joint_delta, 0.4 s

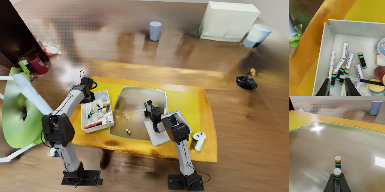R joints 26 134 61 60 1 0, 512 -66 33, 88 41 -23, 42 -91 1, 10. L joints 0 114 101 -56 -22 -23, 463 378 145, 33 38 -87, 49 -85 -18, 25. Camera -54 -48 887, 62 0 -79, 3 -100 2

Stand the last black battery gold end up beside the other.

R500505512490500499490 L500500500500500500499
